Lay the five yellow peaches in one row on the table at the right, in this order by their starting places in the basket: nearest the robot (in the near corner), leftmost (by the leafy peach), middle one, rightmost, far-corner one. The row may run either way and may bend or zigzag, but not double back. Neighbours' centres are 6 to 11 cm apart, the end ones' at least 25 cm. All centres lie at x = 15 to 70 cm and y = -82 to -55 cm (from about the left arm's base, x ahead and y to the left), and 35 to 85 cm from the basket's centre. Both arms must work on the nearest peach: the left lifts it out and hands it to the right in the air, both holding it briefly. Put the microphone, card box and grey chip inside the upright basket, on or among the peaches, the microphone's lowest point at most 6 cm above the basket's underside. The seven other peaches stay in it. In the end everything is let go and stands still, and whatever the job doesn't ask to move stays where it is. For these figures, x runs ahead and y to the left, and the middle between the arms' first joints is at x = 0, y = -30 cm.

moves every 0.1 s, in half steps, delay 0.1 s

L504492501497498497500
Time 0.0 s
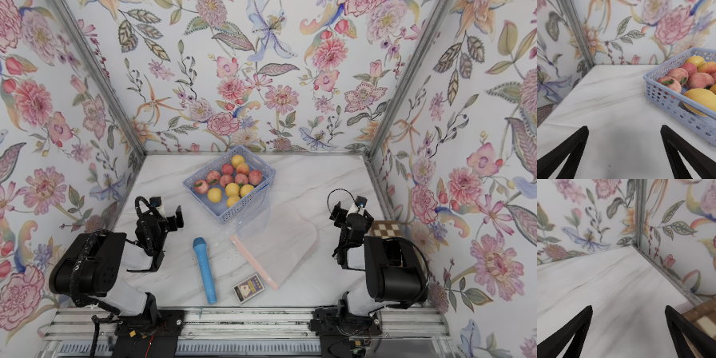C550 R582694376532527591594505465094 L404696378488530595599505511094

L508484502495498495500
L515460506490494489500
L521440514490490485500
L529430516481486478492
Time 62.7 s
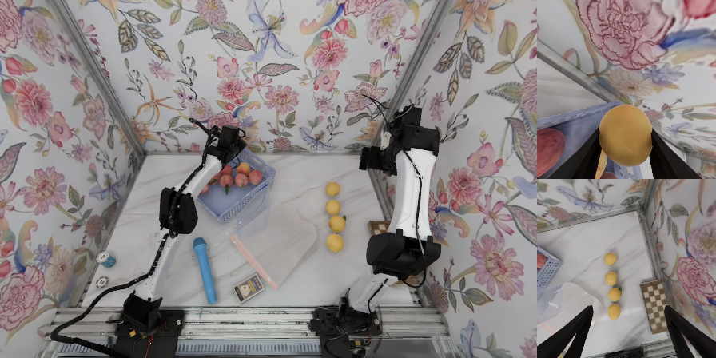C550 R588642378511588546597500478092 L466679453509551585570436531054

L502520501
L501532498493500502490
L501532498493500502490
L501532498493500502490
L501532498493500502490
L501530498493500502490
L501530498493500502490
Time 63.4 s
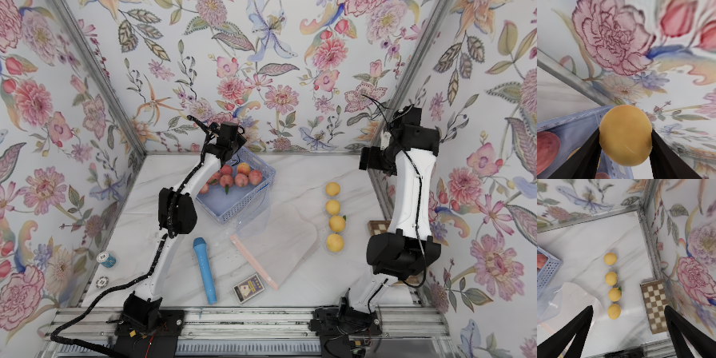C550 R588642378511588546597500478092 L466678453509550586570435530054

L500528500
L502522501
L502510501
L502494501
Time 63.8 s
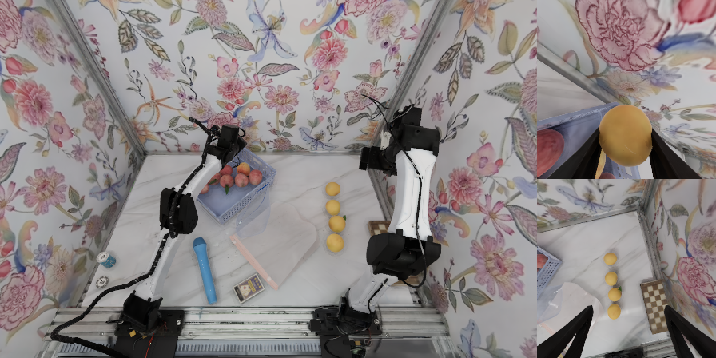C550 R588642378511588546597500478092 L466683453508554584571438533054

L502484501
L501482502
L499482502
L499486502
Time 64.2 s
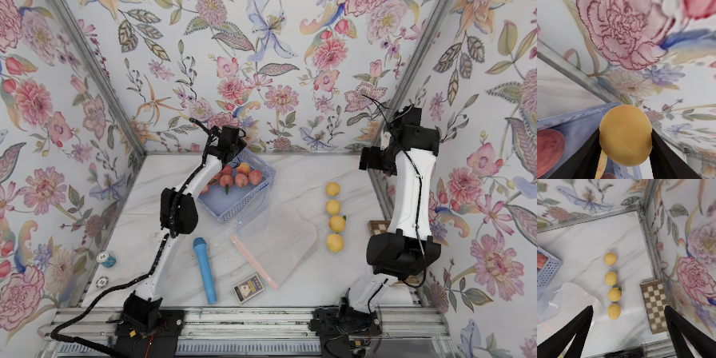C550 R588642378511588546597500478092 L466682453508553584571437533054

L500494500
L501496498
L500496500
hold
L500496500
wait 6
L500494500
L500494500
L512480485502504499490
L522466471504508499490
L544430441506514500490
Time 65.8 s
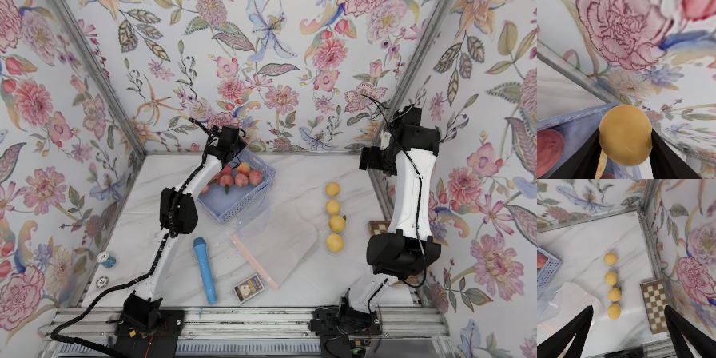C550 R588642378511588546597500478092 L466685451508556583571439534054

L567382425515520498490
L593356406519526497490
L602354396519528499490
L600380388515528500490
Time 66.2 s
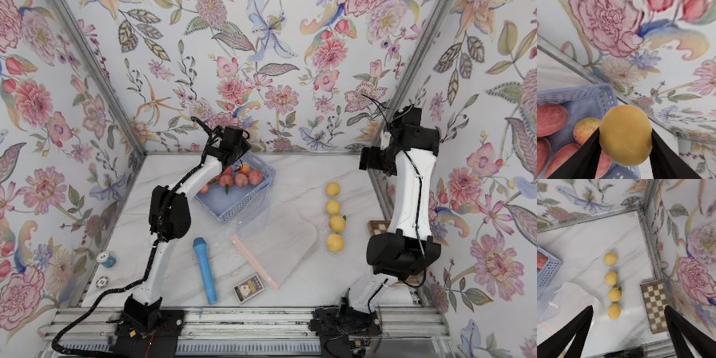C550 R588642378511588546597500478092 L475672440515553584573437526054

L593414384507528504490
L590448379502526509490
L593462375499526510490
L592480371497524512490
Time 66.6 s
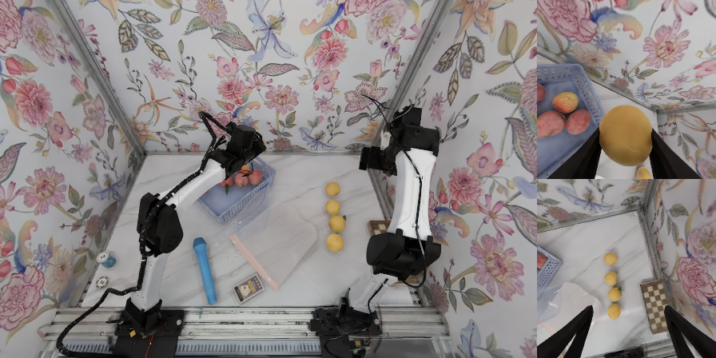C550 R588642378511588546597500478092 L495655418530548583575435510054

L591490367496522514490
L589498366495522513490
L587504366494520515490
L586506368492518514490
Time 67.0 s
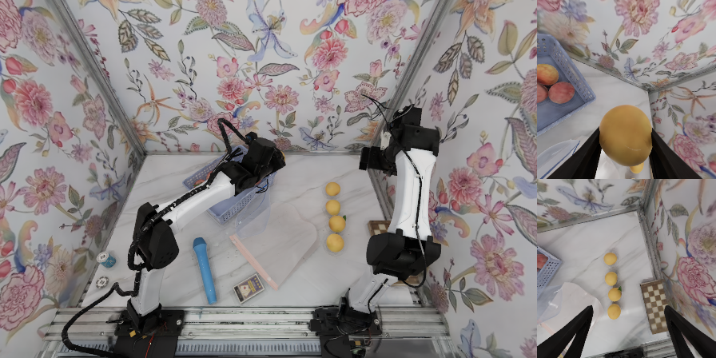C550 R588642378511588546597500478092 L513653396541550577579438498054

L585508367492518514490
L582514369493518513490
L583510371495516511490
L584522375495516511490
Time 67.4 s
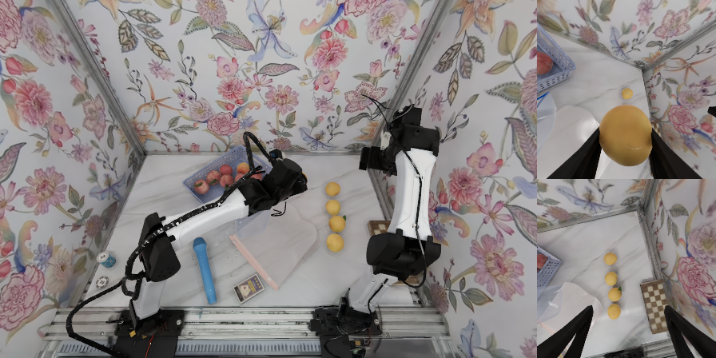C550 R588642378511588546597500478092 L529655373548555569581443489054

L585538380495518513490
L583578389491518518490
L581616397490518524490
L575642404489518526490
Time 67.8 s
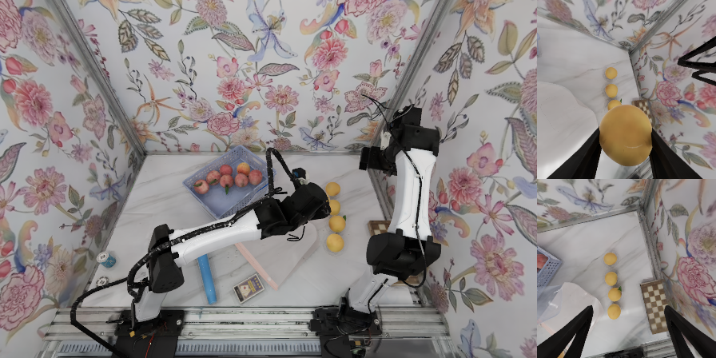C550 R588642378511588546597500478092 L543656354555556562580443480054

L569646409491518525490
L565648416492518521490
L564654422493518517490
L552668437494514515490
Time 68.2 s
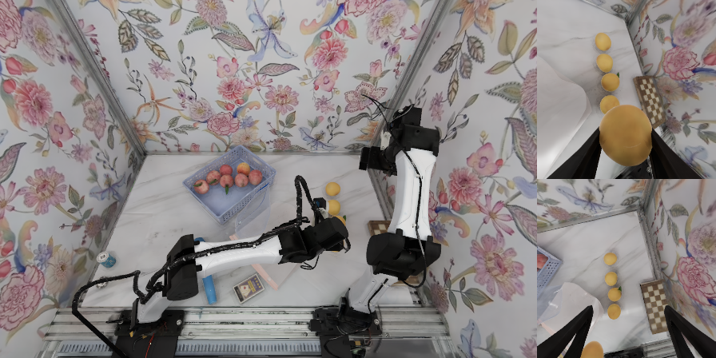C550 R588642378511588546597500478092 L555676336556564552582451472054

L542676449495512513490
L526662472496508509490
L516642488497504505490
L511606497
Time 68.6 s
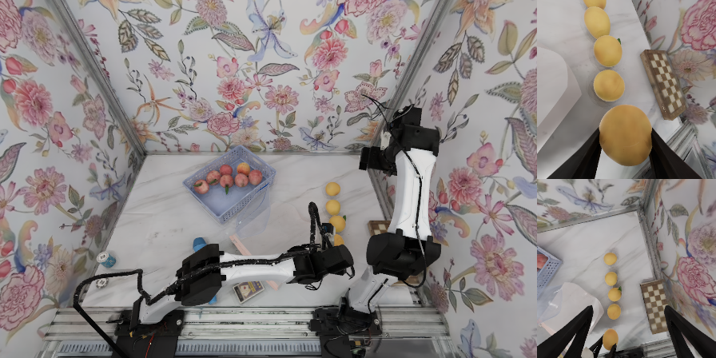C550 R588642378511588546597500478092 L559700330554569548584456468054

L511578499
L511554499
L504542499
L501540498
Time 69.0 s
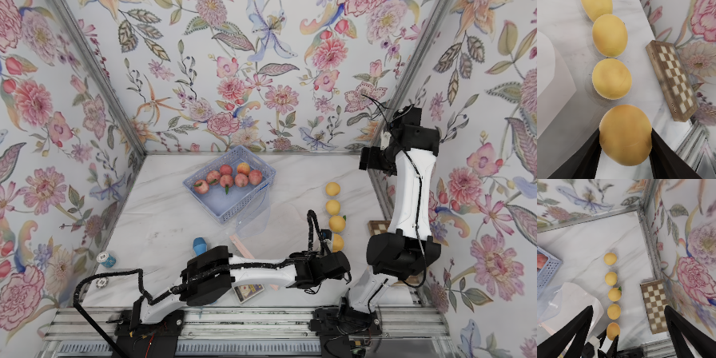C550 R588642378511588546597500478092 L561704330557566549582453468054

L497544497498500506490
L495546497498500508490
L494546498497500510490
L494542498498500508490
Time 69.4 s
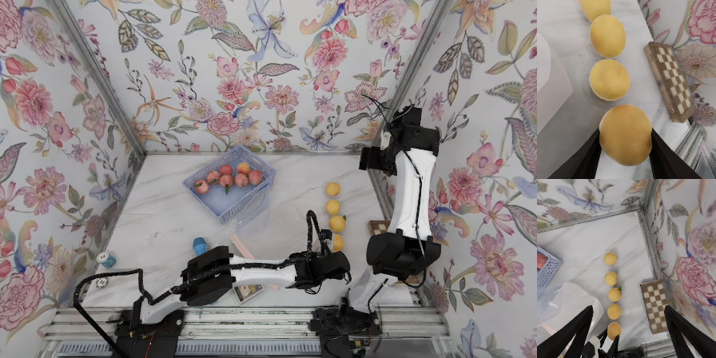C550 R588642378511588546597500478092 L561705330557566549582453468054

L494528498498500506490
L497512497
hold
hold
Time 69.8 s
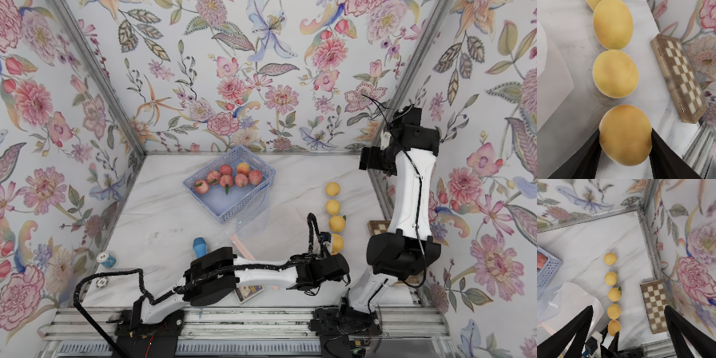C550 R588642378511588546597500478092 L560709330555568548583455468054

L499502498499500502533
L498502499499500502533
L498502499499500502521
hold
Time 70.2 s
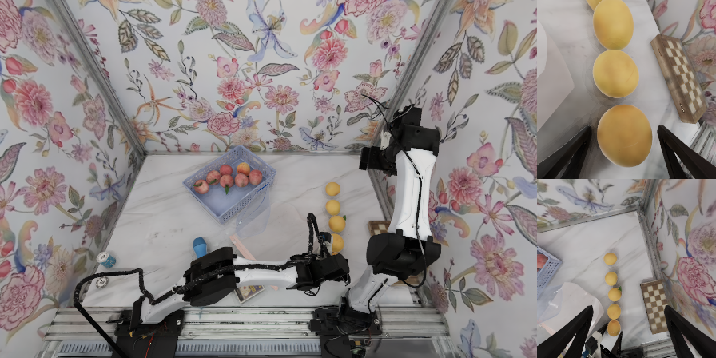C550 R588642378511588546597500478092 L560710330555568548583455469086

hold
hold
L489478495
L480456491
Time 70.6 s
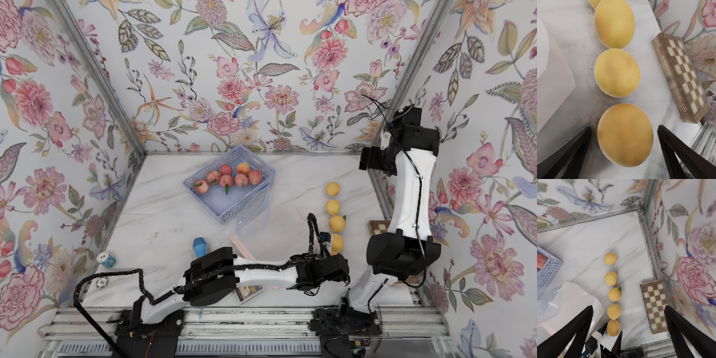C550 R588642378511588546597500478092 L560710330555568548584455469086

L455414482
L440360476
L407344478497494495500
L385350482495486495500
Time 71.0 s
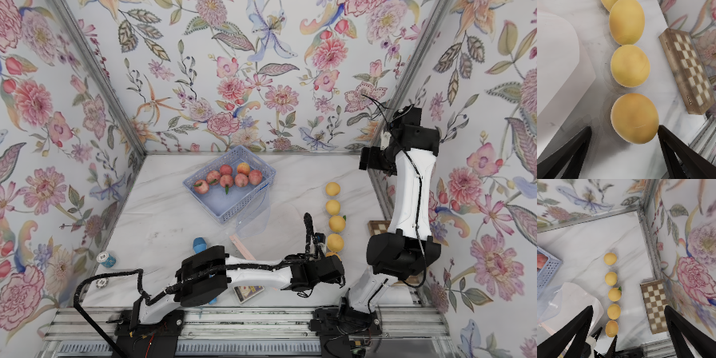C550 R588642378511588546597500478092 L551702327552572547586459469086

L352404488491478504495
L334454496488472513495
L320484500487468519493
L318488502486464521500
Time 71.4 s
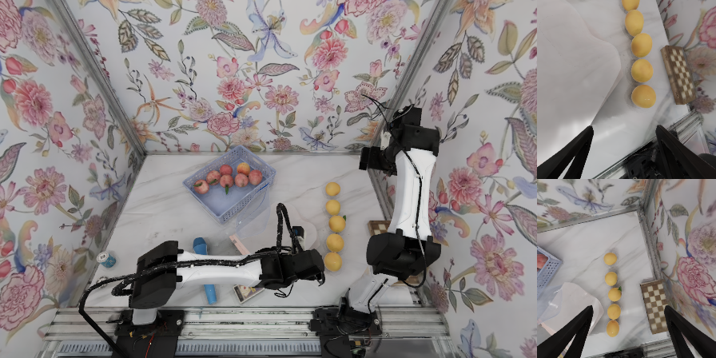C550 R588642378511588546597500478092 L531691323546576547589460478080

L317480506487462517495
L316472509488462515500
L312476507487462517495
L311482504487462519500
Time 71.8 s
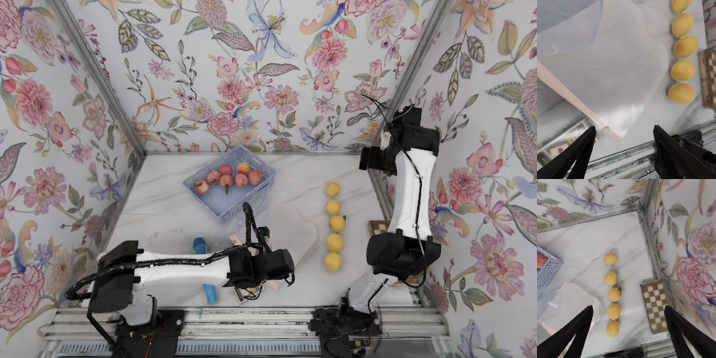C550 R588642378511588546597500478092 L500691323528585546595469499073

L312488500486464521494
L309494495484466523500
L314496492484468523495
L319496490482470522500
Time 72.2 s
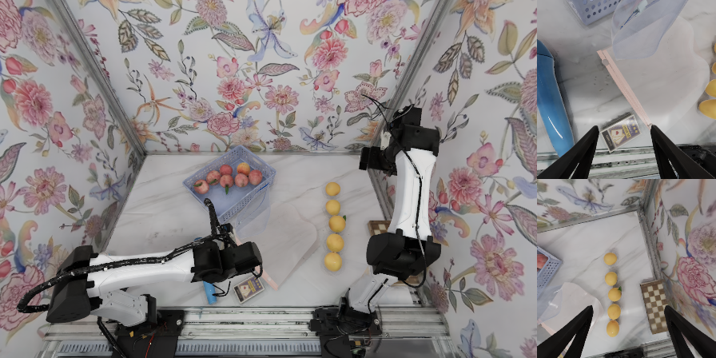C550 R588642378511588546597500478092 L473689323512590543596479518067

L343498486484474521500
L361500484485478519500
L395500483488486515500
L419500485491490512500
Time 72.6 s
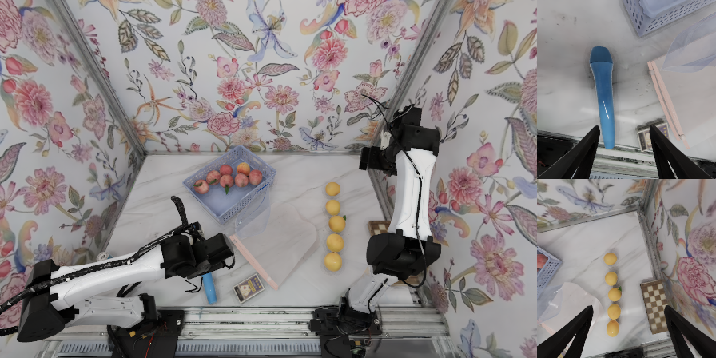C550 R588642378511588546597500478092 L452689323499593538594487533065

L450498487494498509500
L468500489496500507500
L477500492497502505500
L481498493
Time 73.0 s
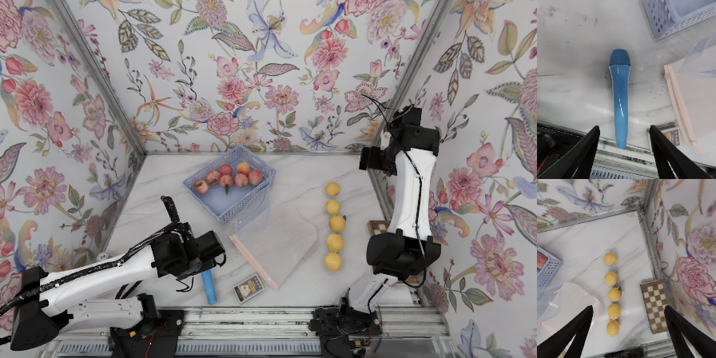C550 R588642378511588546597500478092 L448689322496593535593490535065

L483498495
L485498496
L486498496
L493498496
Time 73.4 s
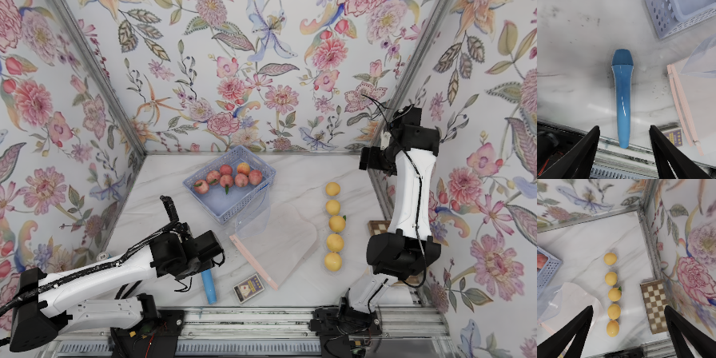C550 R588642378511588546597500478092 L446689322495594535593492535065

L497498497
hold
hold
hold
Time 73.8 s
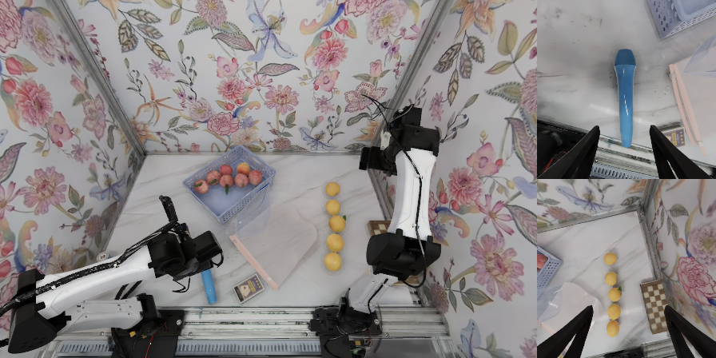C550 R588642378511588546597500478092 L445689321495594534594492535065

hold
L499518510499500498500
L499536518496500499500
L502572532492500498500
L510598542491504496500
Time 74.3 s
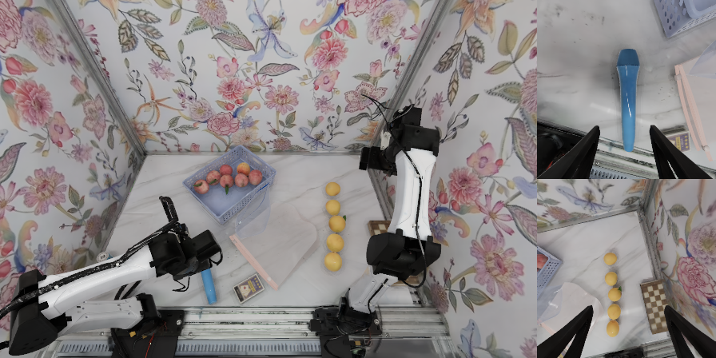C550 R588642378511588546597500478092 L443694323493594532593495536065

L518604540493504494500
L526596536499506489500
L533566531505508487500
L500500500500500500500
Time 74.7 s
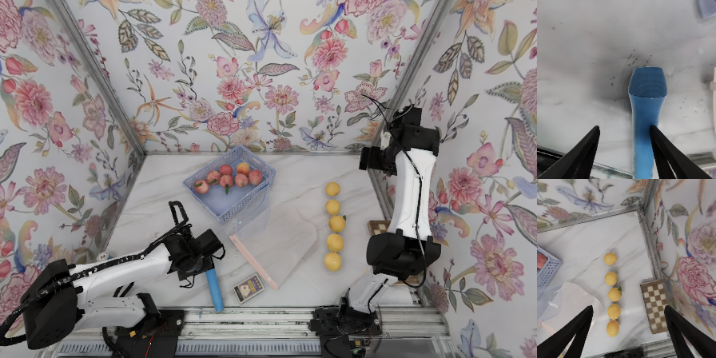C550 R588642378511588546597500478092 L442707325491596526593498537065

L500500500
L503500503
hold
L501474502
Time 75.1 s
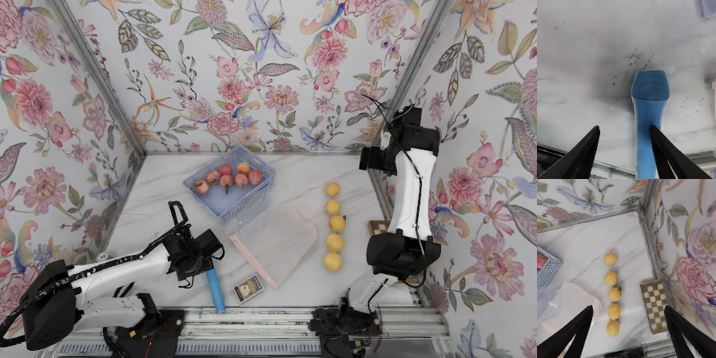C550 R588642378511588546597500478092 L441707325491596526593499537065

L501448502
L514418493
L527402484503500497500
L543420464503500497500
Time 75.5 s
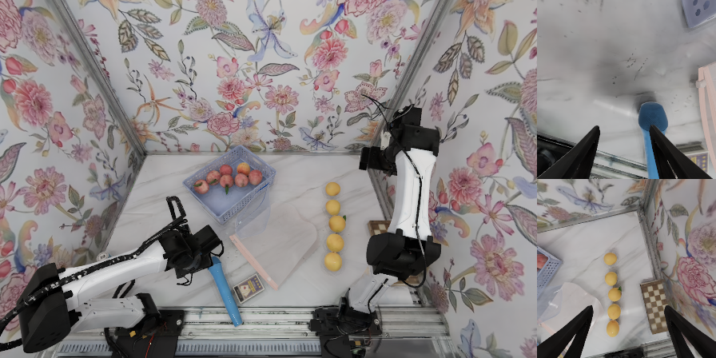C550 R588642378511588546597500478092 L443699325492596527593497536065

L549444449503498497500
L537468452502494499500
L527480468504488501500
L511488490504486501500
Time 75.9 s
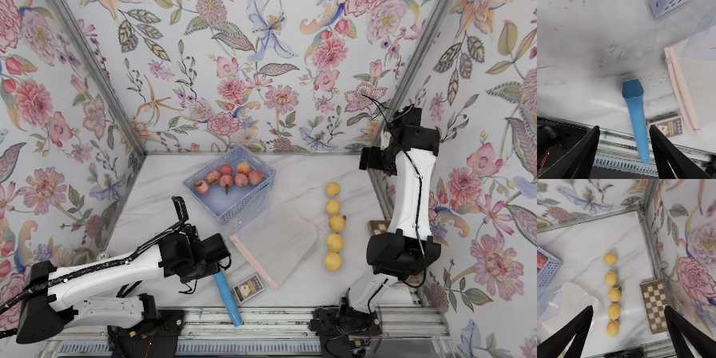C550 R588642378511588546597500478092 L453690316497596528595494530065

L506490502504488501500
L500492506504490499500
L502492507506492500500
L504492509506494500500
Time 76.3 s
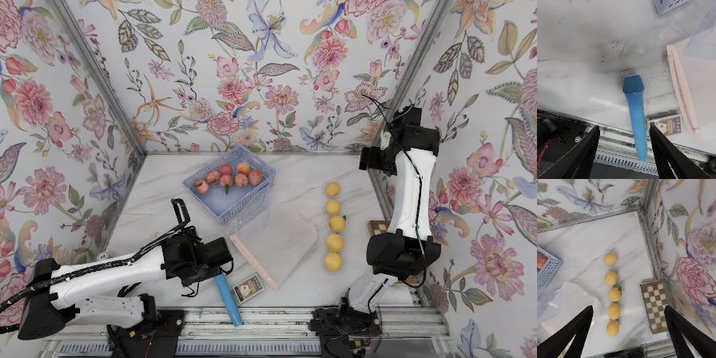C550 R588642378511588546597500478092 L452690316496596527594494534065

L504492507506496500500
L504492507
L503494505
hold
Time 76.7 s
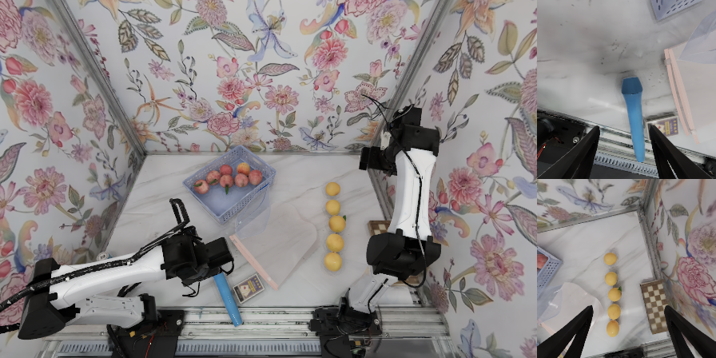C550 R588642378511588546597500478092 L453689317496595530593493536065

hold
hold
hold
L518514488500494500500
L535526476500488500500
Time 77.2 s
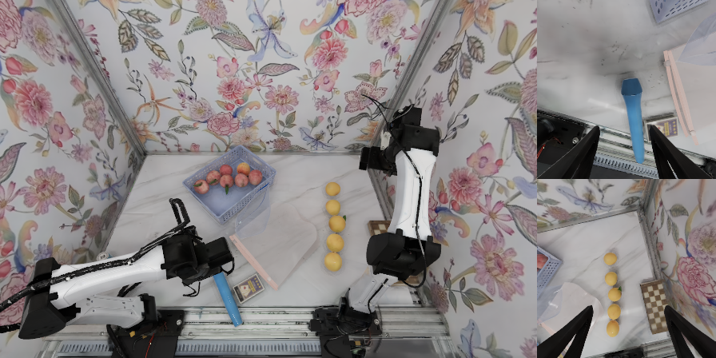C550 R588642378511588546597500478092 L453689317495595530593493536065

L554560469502482501500
L562586469505476497500
L547604487506478493500
L522612504504482493500
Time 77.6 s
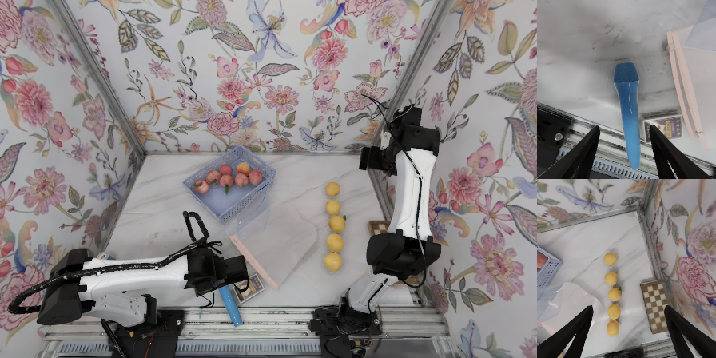C550 R588642378511588546597500478092 L461701311490595530592497540065

L510588515503486490500
L512566518503492488500
L513538514503496490500
L508522508502498492500
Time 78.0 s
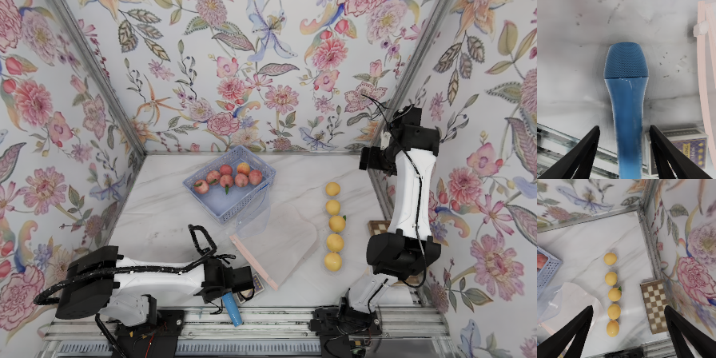C550 R588642378511588546597500478092 L462712312491595531589494544065

L503512505
L495510503
L489510501
L487510501
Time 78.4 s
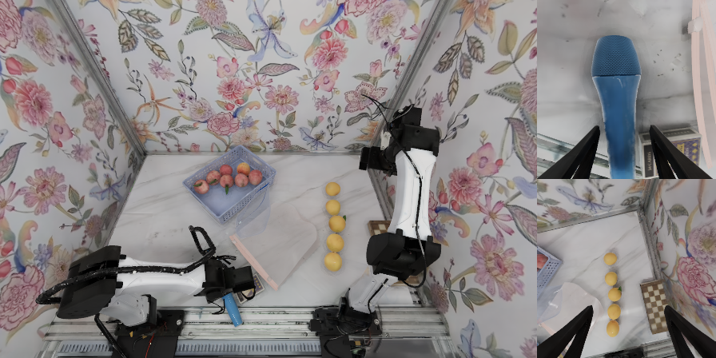C550 R588642378511588546597500478092 L464712313493595531589492544065

L489508501
L494504500
hold
hold
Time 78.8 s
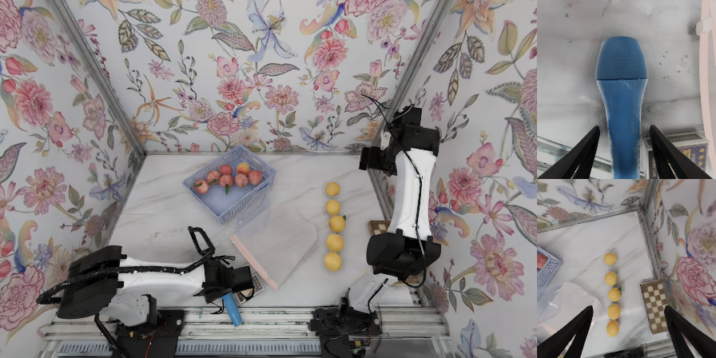C550 R588642378511588546597500478092 L462714313492595531589493545065

hold
hold
hold
L500498500500500500460
L500498500500500500460
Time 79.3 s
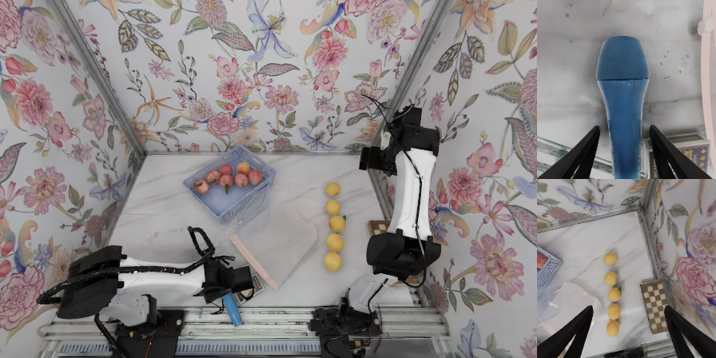C550 R588642378511588546597500478092 L462714313492595531589493545047

L500498500500500500479
L500498500500500500490
L500498500500500500490
L500498500500500500490
L500476500
L500454500
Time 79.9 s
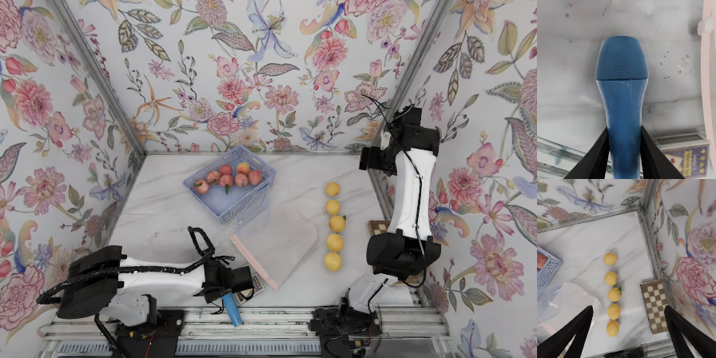C550 R588642378511588546597500478092 L462714313492595531589493545036

L503406505500502500490
L508370510501506498490
L503348528504518501490
L493348542505532505490
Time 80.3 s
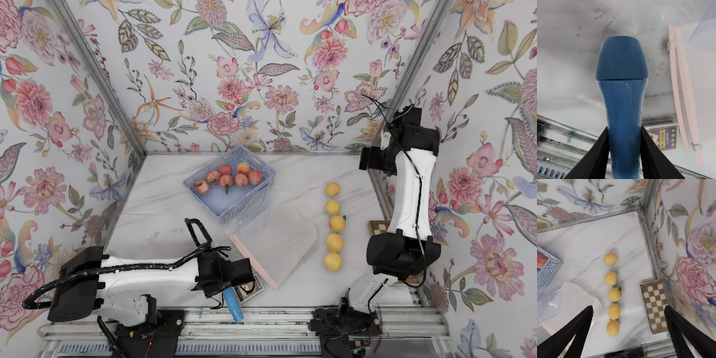C550 R588642378511588546597500478092 L466696315497594533589488544036

L486356560505548512490
L489362574507562512490
L497380590509572513490
L505396599510578511490
